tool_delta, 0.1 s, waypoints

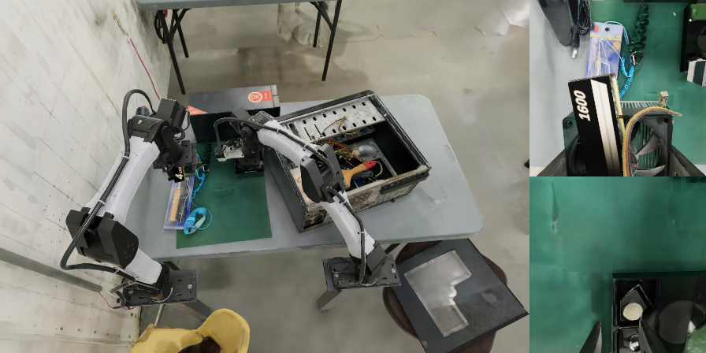R -84 925 580, -27 96 3, -12 -7 99, 28. L -261 761 488, -4 95 29, 99 1 12, 75. Camera 979, -1 87 50, 100 1 0

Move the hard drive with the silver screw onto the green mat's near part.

R495493522502498501499 L500500500500499500493
